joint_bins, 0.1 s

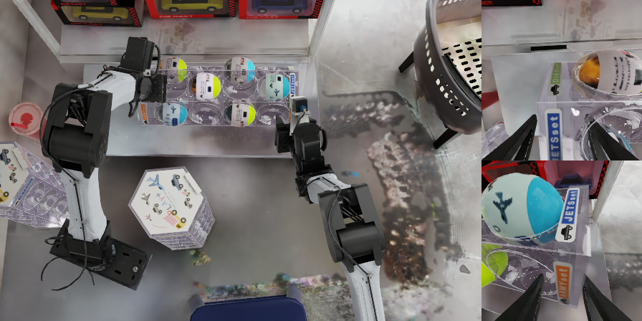R joints 36 153 83 36 -1 8, 483 45 204, 66 50 -56, 53 -84 -13, 55. L joints 11 123 65 -15 -4 -9, 406 398 241, 27 12 -95, 35 -94 -2, 70. Camera 49 -3 1544, 21 9 -97, 38 -92 0

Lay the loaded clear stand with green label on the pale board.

128 128 128 127 128 128 155 128 128 128 128 128 129 198
